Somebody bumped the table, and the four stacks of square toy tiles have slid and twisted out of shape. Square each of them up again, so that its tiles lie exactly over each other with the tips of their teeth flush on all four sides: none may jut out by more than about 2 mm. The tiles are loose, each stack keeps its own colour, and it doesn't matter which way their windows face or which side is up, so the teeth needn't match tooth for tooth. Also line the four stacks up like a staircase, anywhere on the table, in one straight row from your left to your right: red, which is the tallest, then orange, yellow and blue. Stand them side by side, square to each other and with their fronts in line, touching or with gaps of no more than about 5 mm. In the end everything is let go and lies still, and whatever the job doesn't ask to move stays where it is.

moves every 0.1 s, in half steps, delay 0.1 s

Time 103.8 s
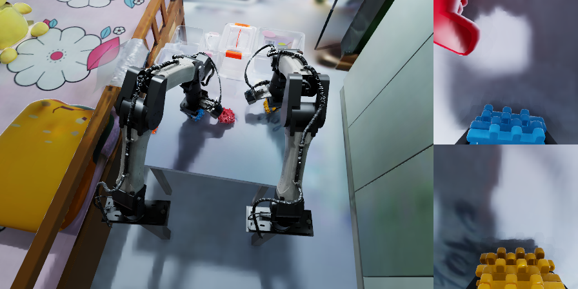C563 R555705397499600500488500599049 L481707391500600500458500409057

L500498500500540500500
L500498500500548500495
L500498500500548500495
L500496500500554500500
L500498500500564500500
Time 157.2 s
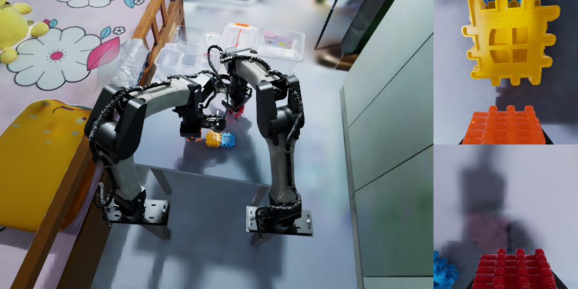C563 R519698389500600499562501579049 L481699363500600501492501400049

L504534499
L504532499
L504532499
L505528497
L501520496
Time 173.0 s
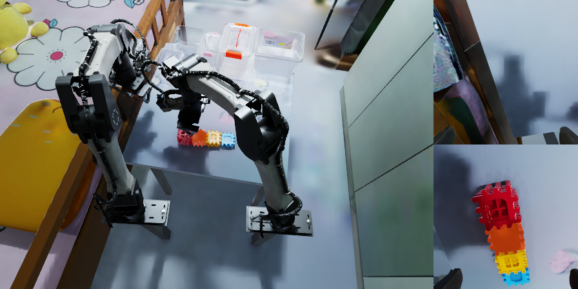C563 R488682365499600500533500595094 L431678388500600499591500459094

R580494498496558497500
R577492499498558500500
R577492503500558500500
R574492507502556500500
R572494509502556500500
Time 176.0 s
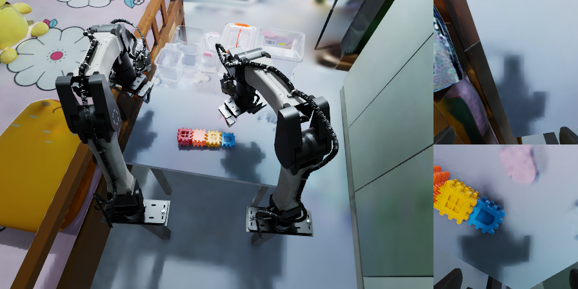C563 R521678366499600500585501553094 L431678388500600499591500459094

hold
hold
hold
hold
hold
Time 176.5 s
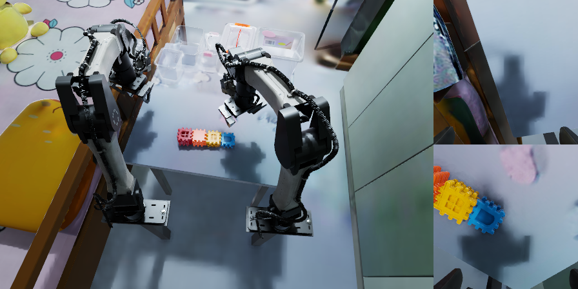C563 R521678366499600500585501553094 L431678388500600499591500459094

done
